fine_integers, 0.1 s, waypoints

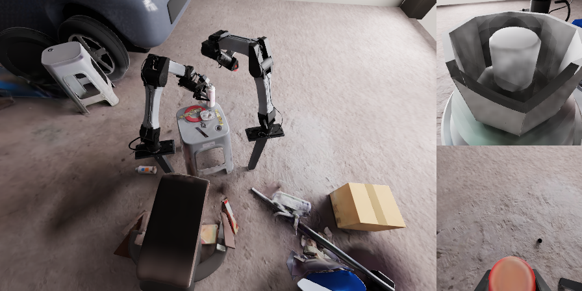R 358 -201 210, 39 -63 -67, -84 -54 1, 36. L 278 -37 80, -46 -80 -38, -86 51 -3, 54. Camera -519 50 820, 51 -9 -86, -18 -98 -1
35821,-20094,21028,22486,-12183,9867,3579,27810,-3672,7957,9924,-17744,6962,5409

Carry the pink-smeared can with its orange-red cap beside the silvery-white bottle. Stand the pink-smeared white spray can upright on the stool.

35821,-20094,21028,22615,-12163,9767,0,27175,-3452,6869,9941,-17155,6751,1349
